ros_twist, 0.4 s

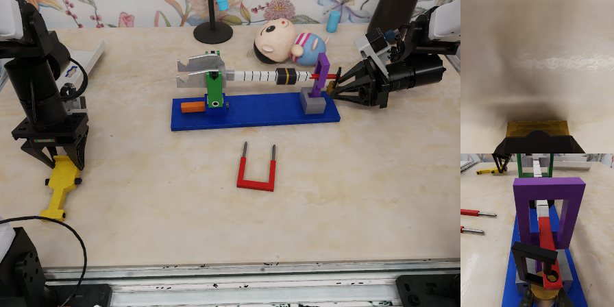R 403 -195 54, 1 96 -27, 100 -1 1, 19. L 249 330 22, -24 0 -97, 0 -100 0, 43. Camera -111 36 481, 63 -1 -77, -2 -100 -1

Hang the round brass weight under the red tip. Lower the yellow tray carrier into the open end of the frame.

right_twist: {linear: {x: 0.003, y: -0.002, z: -0.001}, angular: {x: 0.00, y: 0.00, z: 0.00}}
right_gripper: {position: 0.005}
left_twist: {linear: {x: 0.000, y: 0.000, z: 0.000}, angular: {x: 0.00, y: 0.00, z: 0.00}}
left_gripper: {position: 0.028}
